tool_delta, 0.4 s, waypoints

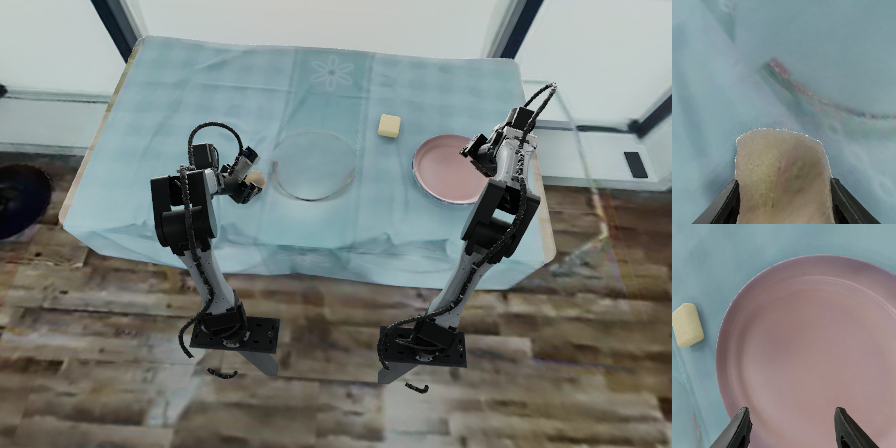R 393 880 660, -15 84 52, 77 43 -47, 57. L -228 971 629, 44 74 51, 74 2 -67, 63. Camera 986, 2 89 46, 100 -2 0

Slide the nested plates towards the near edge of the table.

R487585454512477521494 L491501505500496499495
